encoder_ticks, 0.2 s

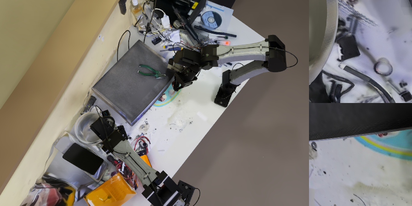R joints 20 65 44 -43 -22 56, 225 -162 132, 26 49 -83, -43 -71 -56, 17. L joints -19 106 85 -51 7 22, 388 153 119, 25 -22 -94, -68 -74 -1, 4. Camera 142 246 1198, 13 -27 -96, -90 -43 -1
2274,2786,2551,1564,1799,2686,17,1831,3256,3012,1472,2130,2303,4

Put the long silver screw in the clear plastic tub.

2298,2812,2583,1638,1699,2784,13,1857,3372,3202,1400,2165,2398,0
